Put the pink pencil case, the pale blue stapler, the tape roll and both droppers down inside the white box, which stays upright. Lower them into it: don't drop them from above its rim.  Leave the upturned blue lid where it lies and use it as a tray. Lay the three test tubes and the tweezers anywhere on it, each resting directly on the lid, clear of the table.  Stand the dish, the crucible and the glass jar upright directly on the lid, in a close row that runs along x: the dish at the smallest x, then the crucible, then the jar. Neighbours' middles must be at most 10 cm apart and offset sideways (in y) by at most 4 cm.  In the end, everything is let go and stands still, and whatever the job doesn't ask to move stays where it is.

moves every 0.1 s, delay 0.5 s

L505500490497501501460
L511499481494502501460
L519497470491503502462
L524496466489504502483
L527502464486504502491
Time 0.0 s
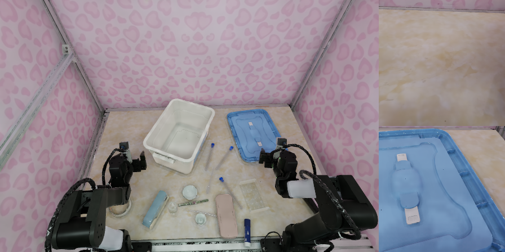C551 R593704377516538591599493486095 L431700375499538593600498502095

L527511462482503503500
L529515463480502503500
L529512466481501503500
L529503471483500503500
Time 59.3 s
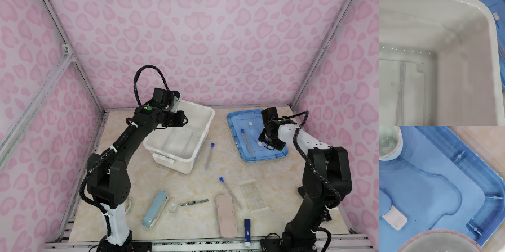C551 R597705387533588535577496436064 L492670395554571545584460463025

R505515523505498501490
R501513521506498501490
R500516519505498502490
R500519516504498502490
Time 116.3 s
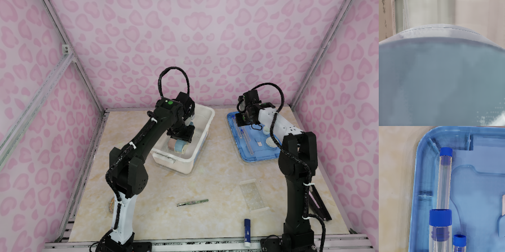C551 R564703421492586551598499518014 L493685379522597513590485459038

R507518515 L507531512502502494490
R505517509 L507525511502502494490
R501509504 L508513512503502494490
R500506502 L508510511503502494490
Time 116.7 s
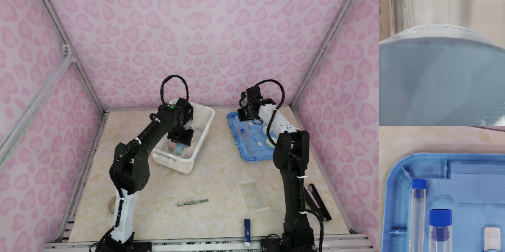C551 R569707432493585552599499515014 L492698381521597508590483461038

R499505501 L507510508502502494490
R499506501 L506512506501502495490
R499508501 L505512505501502495490
R499511501 L505511505501502495490
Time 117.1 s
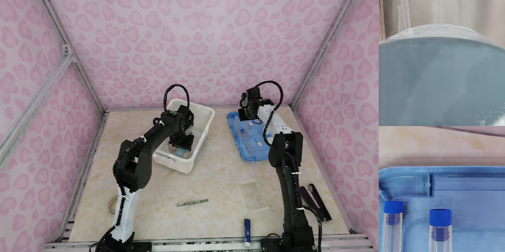C551 R571714437494586551599499514014 L493708383522597507590483461038

R499512501 L506510504501502495490
R499511502 L506509505501502495490
R499510502 L506509505501502495490
R499510501 L505506504501502495490
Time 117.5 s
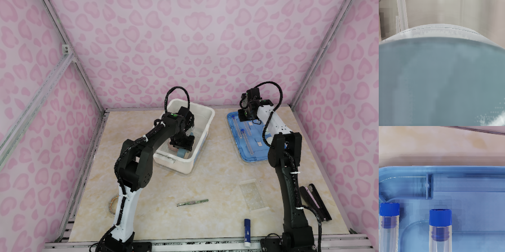C551 R571715437494586551599499514014 L493711384522597508590483461038

R499509500 L505504503501502495490
R499506501 L505501503500502495490
R499505501 L505500503500502495490
R499504501 L505499503500502495490
